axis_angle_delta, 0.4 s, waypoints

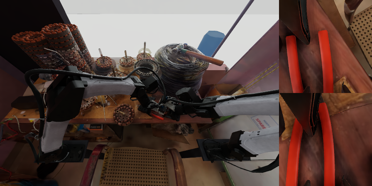R 201 -132 15, 21 56 -80, 90 -42 -6, 33. L 199 -54 24, -24 -45 -86, -84 55 -5, 33. Camera -39 27 554, 59 -1 -81, -1 -100 0

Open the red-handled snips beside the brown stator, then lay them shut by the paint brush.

right position: 0.7 0.7 -0.4; rotation: -0.68 0.70 0.22 0.4; gripper: 3.2
left position: 0.0 0.2 -1.4; rotation: 0.88 0.47 0.00 1.4; gripper: 3.2
